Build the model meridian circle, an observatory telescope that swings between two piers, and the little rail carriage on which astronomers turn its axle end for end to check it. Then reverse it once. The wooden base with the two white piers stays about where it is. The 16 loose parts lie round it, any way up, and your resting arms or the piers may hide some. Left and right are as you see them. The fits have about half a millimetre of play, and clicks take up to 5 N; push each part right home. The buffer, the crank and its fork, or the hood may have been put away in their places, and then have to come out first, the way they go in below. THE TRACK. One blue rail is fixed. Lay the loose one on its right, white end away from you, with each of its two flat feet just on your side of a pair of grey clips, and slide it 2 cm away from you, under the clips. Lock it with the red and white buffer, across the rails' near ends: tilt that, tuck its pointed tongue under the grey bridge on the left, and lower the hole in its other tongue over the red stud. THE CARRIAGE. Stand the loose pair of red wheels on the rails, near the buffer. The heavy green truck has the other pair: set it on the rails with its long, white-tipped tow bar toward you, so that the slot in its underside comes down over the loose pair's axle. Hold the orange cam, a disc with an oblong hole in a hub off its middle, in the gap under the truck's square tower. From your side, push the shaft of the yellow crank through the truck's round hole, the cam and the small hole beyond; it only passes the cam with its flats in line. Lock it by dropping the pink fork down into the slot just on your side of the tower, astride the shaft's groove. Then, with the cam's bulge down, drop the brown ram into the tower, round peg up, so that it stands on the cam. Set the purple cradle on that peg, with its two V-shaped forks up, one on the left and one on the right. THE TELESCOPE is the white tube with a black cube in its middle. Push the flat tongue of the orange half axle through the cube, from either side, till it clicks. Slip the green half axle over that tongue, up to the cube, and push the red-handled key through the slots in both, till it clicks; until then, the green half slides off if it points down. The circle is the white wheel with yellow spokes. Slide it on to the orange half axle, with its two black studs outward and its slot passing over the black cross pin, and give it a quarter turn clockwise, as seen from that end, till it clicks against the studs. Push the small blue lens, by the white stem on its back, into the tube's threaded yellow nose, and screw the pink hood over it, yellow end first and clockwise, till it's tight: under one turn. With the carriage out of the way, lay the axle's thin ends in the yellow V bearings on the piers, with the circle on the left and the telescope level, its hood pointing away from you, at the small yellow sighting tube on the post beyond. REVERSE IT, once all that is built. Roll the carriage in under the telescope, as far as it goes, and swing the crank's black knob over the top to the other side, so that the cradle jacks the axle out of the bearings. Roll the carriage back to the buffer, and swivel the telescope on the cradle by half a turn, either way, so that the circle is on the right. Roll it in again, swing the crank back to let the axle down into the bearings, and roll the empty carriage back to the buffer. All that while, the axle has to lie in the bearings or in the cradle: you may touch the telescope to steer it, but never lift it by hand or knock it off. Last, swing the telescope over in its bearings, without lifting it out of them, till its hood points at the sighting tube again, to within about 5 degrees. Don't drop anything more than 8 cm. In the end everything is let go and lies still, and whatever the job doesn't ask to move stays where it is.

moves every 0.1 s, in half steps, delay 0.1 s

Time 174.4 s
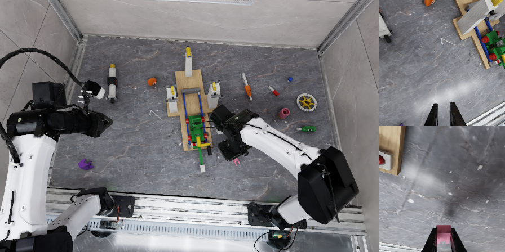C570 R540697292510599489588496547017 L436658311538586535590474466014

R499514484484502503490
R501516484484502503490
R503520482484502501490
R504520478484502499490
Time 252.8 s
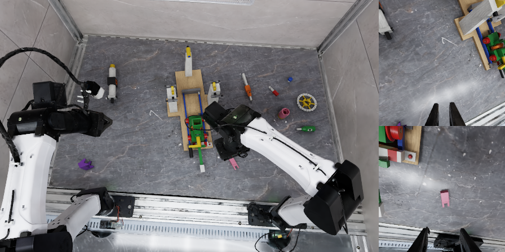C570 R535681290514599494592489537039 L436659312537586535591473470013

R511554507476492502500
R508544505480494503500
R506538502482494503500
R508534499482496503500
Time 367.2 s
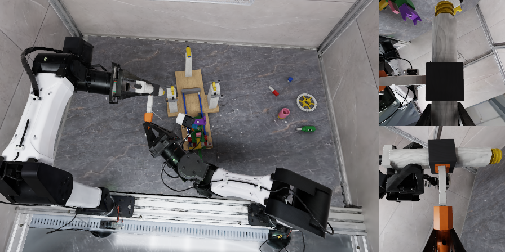C570 R468646304435490575527590536015 L471630324596529501512457590028

R501520486 L488494527520496501490
R501520486 L490494527518496501490
R503522490 L492496525518498501490
R501522490 L494496523518498501490
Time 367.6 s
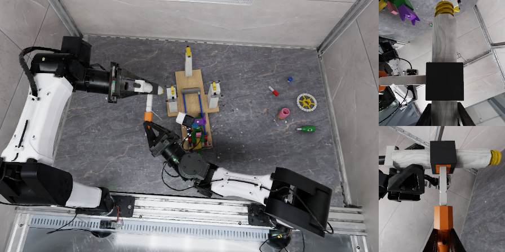C570 R468646304435488575527589537015 L471630324596529502511457590028

R501522490 L494496523518498501490
R501522490 L494496523518498501490
R501522490 L494496523518498501490
R501522490 L494496523518498501490
R501522490 L494496523518498501490
R499522490 L494496523518498501490
R501522490 L494496523518498501490
R499522490 L494496523518498501490
R499522488 L494496523518498501490
R504512506502502496490 L488490529520494501490
R508500522505504492490 L482482535520492499490
R508494530506504494490 L482484535520492499490
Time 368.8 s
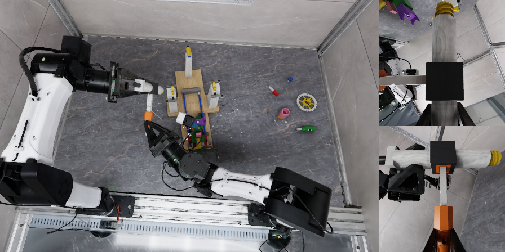C570 R468646304435488575528588538015 L470629325596528504510456589028

R506488534504504496490 L488488527516494501490
R509482543500506498490 L499498510506498502490
R503476540 L515506491494504500490
R496476534 L519508483488506501490
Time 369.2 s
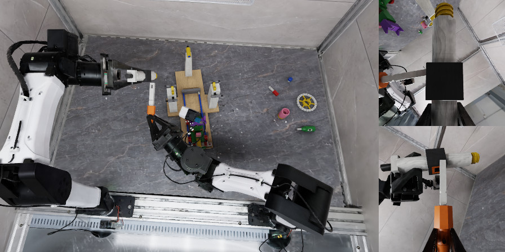C570 R471644310437487577530587539015 L466626332595527513504444583028

R492480529500494496490 L521510481486506501490
R490478527500492496490 L517510481486504501490
R488478527500492496490 L511508485488504501490
R494472523502496502490 L505512484486502501490
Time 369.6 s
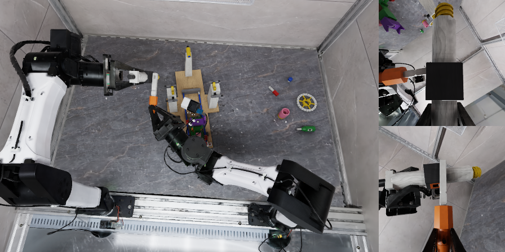C570 R472642316439487578531587538015 L467627331595528511506446584028

R499466518502500506490 L503514482482500501490
R505464516503502508490 L503516482480500503490
R509458517505506510490 L503518482478500504490
R509462515505504510490 L501516484484500503490
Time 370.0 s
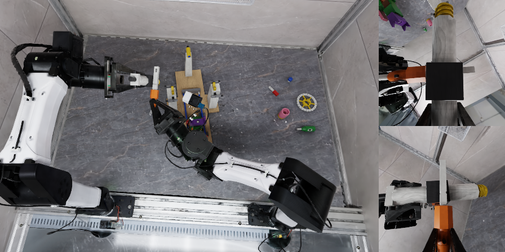C570 R473639319440486579530587539015 L468628328595529509507452587028

R505466510505504508490 L501512490488500503490
R505466508505502508490 L501512492490500503490
R505466510505502508490 L501512492490500503490
R505466510505502508490 L501512492490500503490
R498474502502500506490 L500508496494500500490
R494482498500496502490 L500506500498500500490
R490488495 L500502502502500500490
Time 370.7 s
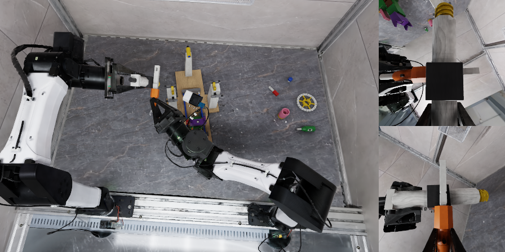C570 R473639320440486579530587539015 L468628328595530509507453588028

R487492491500494500490 L500500504504500498490
R487496489500492500490 L500500504506500498490
R483500487498490498490 L500498506506500498490
R481504483498490496490 L501496508510500497490
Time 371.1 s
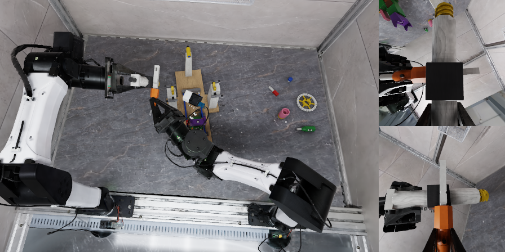C570 R473639320440486579530587538015 L468628328595530509507453588028

R479510481498488494490 L501494510512502497490
R479512481498488494490 L499494508512502497490
R481514481498488494490 L499494508510502497490
R481512483498490494490 L499494508510500497490
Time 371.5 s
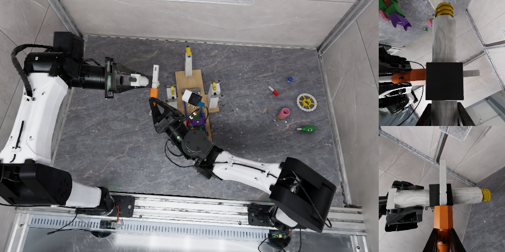C570 R472638319440486578530587539015 L468628328595530509507453588028

R481514483498490494490 L499494508510500495490
R483512483498490494490 L499494508510500495490
R483512483498490494490 L501494508510500497490
R485512487498492494490 L500494506508502495490
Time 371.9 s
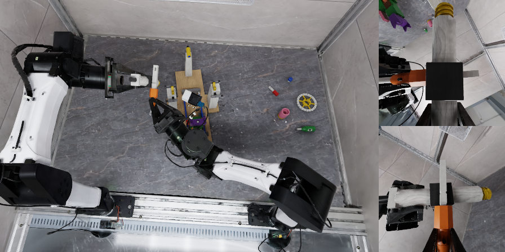C570 R472638319439486578530587539015 L468628329595530509507452587028

R487512489498492494490 L500494504506502496490
R487512489498492494490 L500494502
R487512489498492494490 L502494502
R487510489498494496490 L502494502
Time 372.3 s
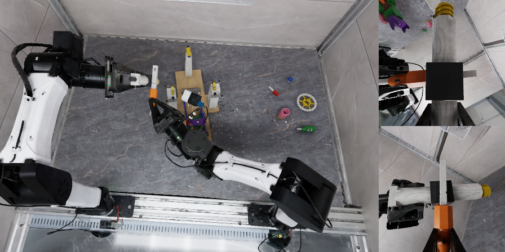C570 R472639319439486578530587539015 L467628329595530510507450586028

R489508491498494496490 L502494500
R491508493 L504496500
R491508493 L504496500
R491508493 L504496500
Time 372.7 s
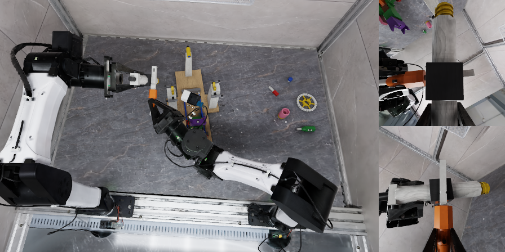C570 R472639319438487577531587539015 L467628330595529510507449586028

R491506493 L504496500
R491506493 L504496500
R493506492 L504496500
R494506494 L504496500
R494506494 L504496500
R494506494 L502496500
R494506494 L502496500
R494506494 L502496500
R494506494 L502496498
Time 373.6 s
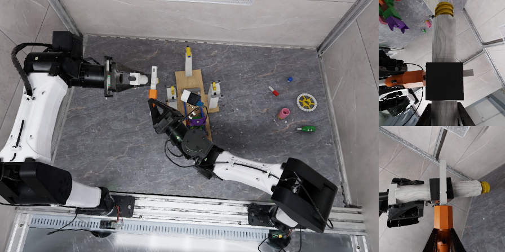C570 R472639319438488577531587538015 L467628330595529510506449586028

R494506494 L502494498
R494504494 L502494498
R494506494 L502496498
R494506494 L502496498
R494504494 L502496498
R496504494 L502496498
R496504496 L502496498
R496504496
R496504496
R496504496
R498504496
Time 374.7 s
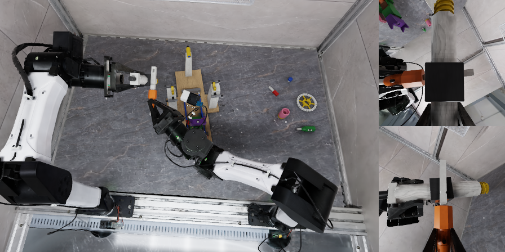C570 R471639319437488577531587539015 L467628330596528509506450586028

R498504498
R498504498
R498504498
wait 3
R496504502502500502490 L493492515510496501490
R494504504 L488488527516494499490
R494504504504498502490 L484484535522492498490
R497502508 L482486531520492499490
R495502508508500505490 L484490523514494501490
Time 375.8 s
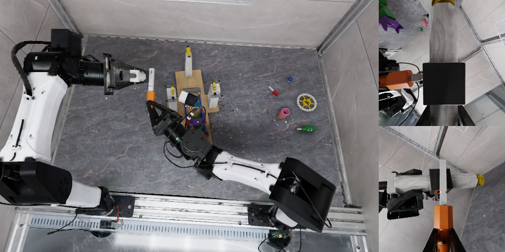C570 R470640318435488575530587540015 L467626332596526512505445584028

R493502511511500507490 L485496515510494501490
R497498512508502505490 L487500511506494504490
R495496512508502505490 L489502511506496504490
R495494512510500505490 L488502507504496504490
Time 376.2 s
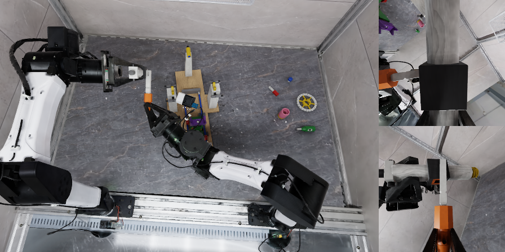C570 R468642317433486573528586542015 L466625334596525513503443582028

R495492514511500507490 L488504507504496504490
R493492513511500507490 L490504507504496504490
R495488514511500509490 L494504504504498504490
R497484516511502509490 L496504504
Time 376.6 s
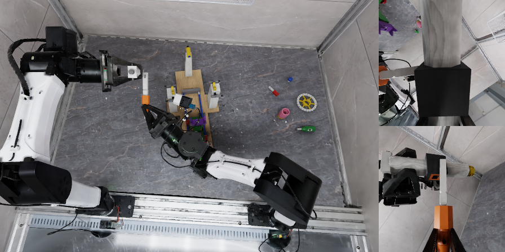C570 R466645317431484571527585545015 L466625334596524515502442582028

R503480516509502507490 L498504502
R507478516509504507490 L498504502
R509476517507506508490 L498504502
R509474517507506508490 L498504502
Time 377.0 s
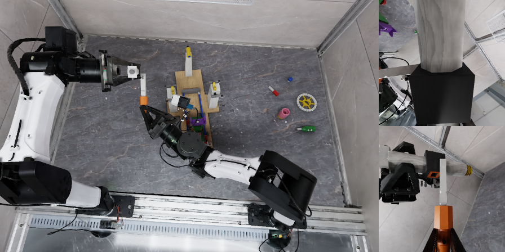C570 R464646317430484569526585546015 L465625334596524515502441581028

R511474517507508508490 L498504502
R511474517507508508490 L498504502
R513474517507508508490 L498504502
R513476515507506508490 L498506500
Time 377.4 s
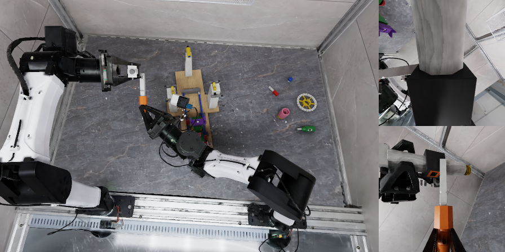C570 R464645317429483569526584547015 L465624335596524515503440580028

R513478513505506508490 L498508500
R513478511505506508490 L498508500494498502490
R513478509503506508490 L500508498494498502490
R513480509503506508490 L500508498494498502490
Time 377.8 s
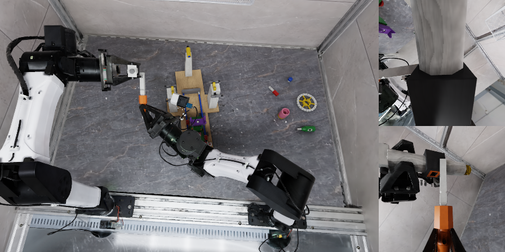C570 R464645318429482568525584548015 L465624335596524515503439579028

R513480509503506508490 L498508500494498502490
R513480509502506506490 L498510500494498502490
R511484509502506506490 L498508498494498502490
R511488509500506504490 L498508498494498502490
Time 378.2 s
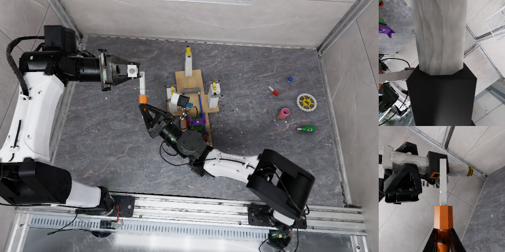C570 R464644318429480568524584549015 L465624335596524515503439579028

R511492509500506502490 L498508498494498502490
R509500507498506500490 L498508500
R509504507496506500490 L498506500
R509504507496506500490 L500506500
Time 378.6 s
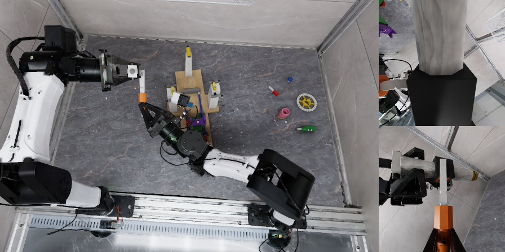C570 R464642318430478568522583551015 L465625335596525515503440580028

R509506507496506498490
R507506508496506498490
R506506506496504498490
R506506506
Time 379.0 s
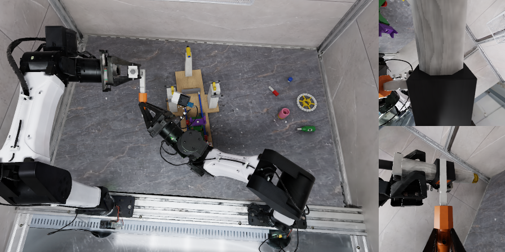C570 R464642318431478568523583550015 L465625334595526515503441581028

R504506504
R502506502
R500506500
R500504500
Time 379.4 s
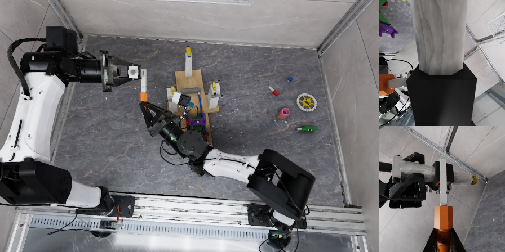C570 R465642318431478569524584549015 L465626334595526515503442581028

hold
hold
hold
hold
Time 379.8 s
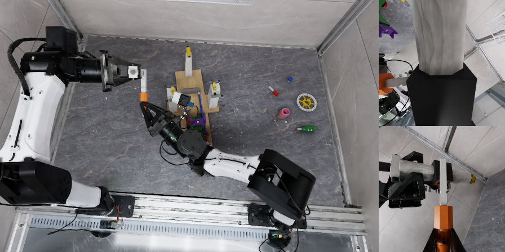C570 R465643318431479570524584549015 L465625335595526515503441581028

R501512482
R502522468
R504522470
R504522466
R506514470
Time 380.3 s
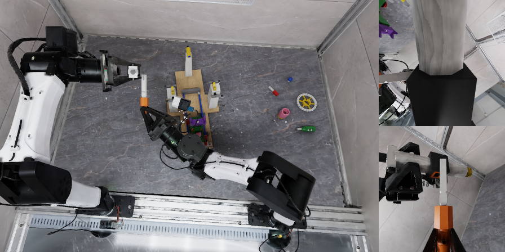C570 R465646315430481569525584548015 L465625335595526515503441581028

R508516471
R506510477
R507510481
R505512484
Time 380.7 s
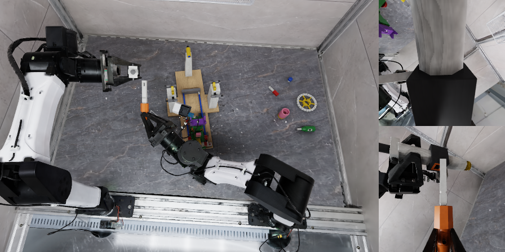C570 R465647312431481570524585547015 L465625335595526515503441581028

R505516482
R505518480
R504522478
R505522480
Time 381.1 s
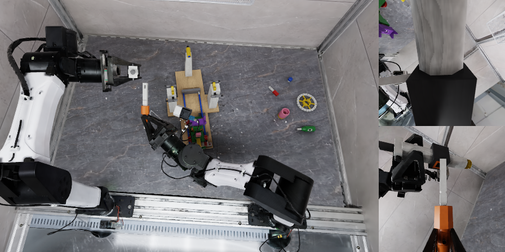C570 R466648310431480570523585548015 L465625335595526515503441581028

R503518486
R501516492
R502516496
R502518496
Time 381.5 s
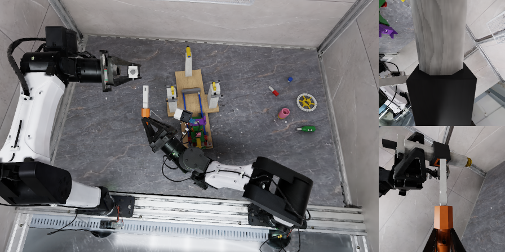C570 R466648308431479570522585548015 L465625335595526515503441581028

R502518496
R500520496
R498518496
R496518498
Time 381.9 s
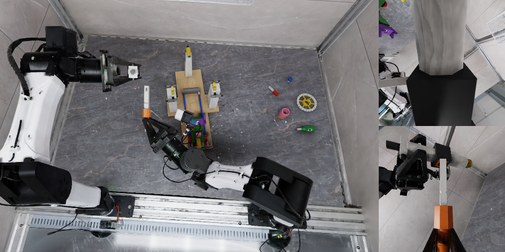C570 R466648308432478570523584549015 L465625335595526515503441581028

R496516498
R498510500
hold
hold
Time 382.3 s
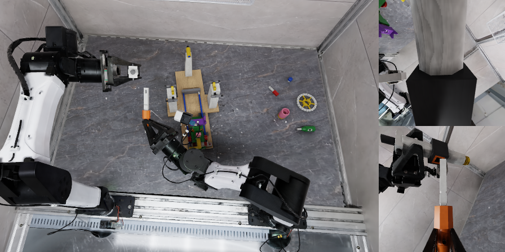C570 R466650308431479570524584549015 L465625335595526515503441581028

hold
R503500490494502504490
R509498479491504509490
R514496467485506513490
R519488461481508519490
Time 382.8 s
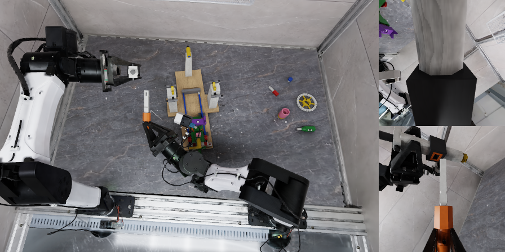C570 R466652305432481571525585547015 L465625335595526515503441581028

R525476460480512525490
R531462460478516530490
R533454462476518532490 L509504491496502500490
R535458461476520532490 L519510485490506501490
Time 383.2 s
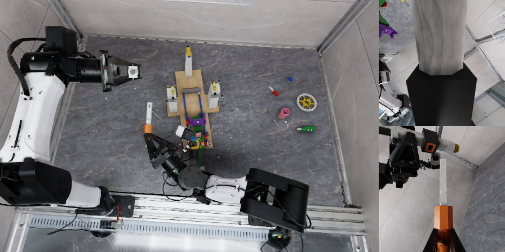C570 R467654297435484575521590537015 L465625334595526515503441581028

R536468465474520530490 L530514474484510503490
R534480466472520526490 L540518467478512504490
R534486468472518524490 L544524463474514504490
R534488466469518522490 L546528463470514506490
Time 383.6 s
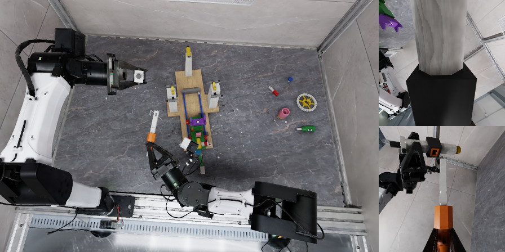C570 R470651289443485581511596526015 L471626330596526508508446584028

R536492465471520520490 L545534461466514506490
R538496463471520520490 L547540463464514507490
R540500463471520518490 L548544465463514509490
R541502461471520518490 L548546467461514509490
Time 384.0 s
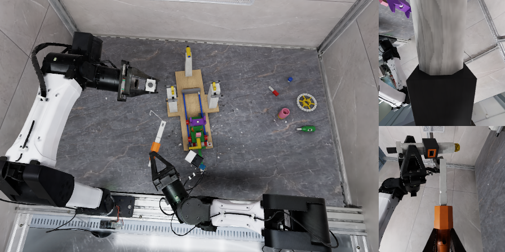C570 R474649281450489586501599513015 L479628323596527496516455588028

R542500463473522516490 L546546469461514509490
R540500463475522516490 L546548469459514509490
R536502471477520512490 L546548467459514509490
R533498478481518511490 L546546465459514509490
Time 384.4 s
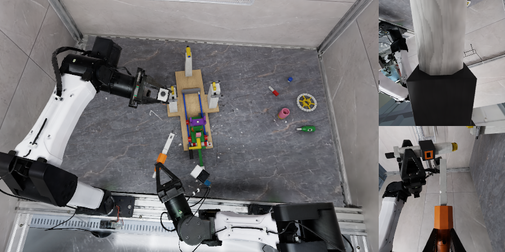C570 R478650272458495591491600501015 L487632316595528484526467591028

R532492492485516509490 L546544463459514511490
R530490504489514509490 L546544463459514511490
R525490516492510505490 L547544463459514511490
R519492521496506500490 L546542463459514511490
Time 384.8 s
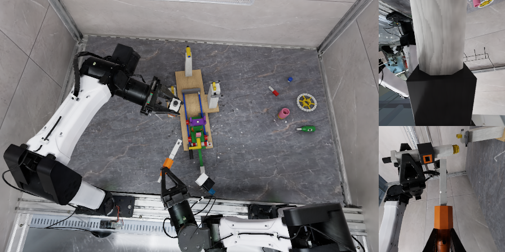C570 R482650270464499593485599495015 L494636309592528471535480592028

R513496519 L533534478467510508490
R513500519498504496490 L529530482468508506490
R513502519500504494490 L527526482470506504490
R513502519500502494490 L527524480470508504490
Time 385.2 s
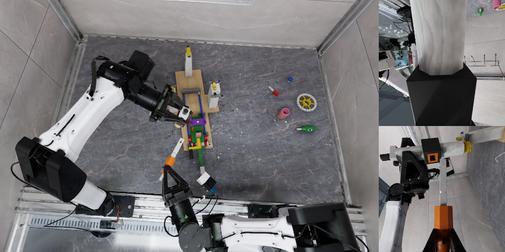C570 R483649271465499594482598494015 L500640304588528463541491591028

R513502515500502494490 L527522482470508504490
R509498513 L523518486472506502490
R507496510 L519516491474504502490
R507496510 L517510491478504502490
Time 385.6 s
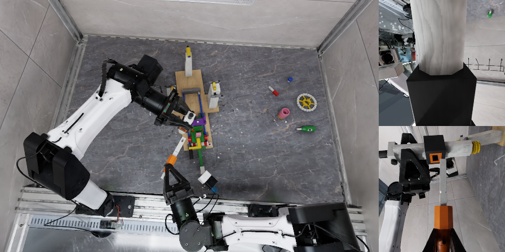C570 R484650272466500594483598494015 L503642301586527458544498590028

R507496510 L517514491478504502490
R507496510 L519516491476504502490
R505500508 L517516491476504502490
R500504502500498494490 L514516493478504502490
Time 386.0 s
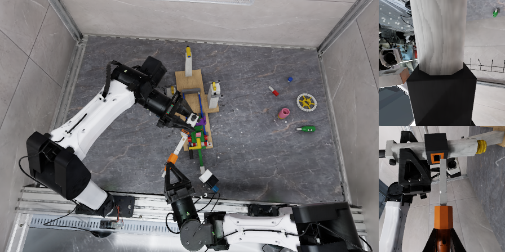C570 R485649273467500594482598494015 L505643299586526455546501589028

R498508500500498494490 L510516497480502503490
R498506500 L506514500482502503490
L506512500484500503490
L506510500484500501490
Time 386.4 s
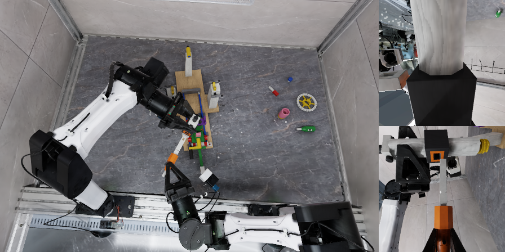C570 R485650273466501594485599494015 L506643299585525454547503588028

L506510500484500501490
L504510500486502501490
L504508498490502501490
hold
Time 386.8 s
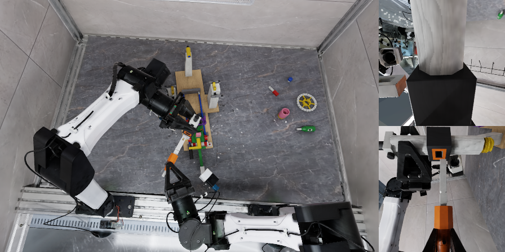C570 R485650273466501594485599494015 L506645299585523453547508588028

L500492496
L498492498
L498492498
L498494500
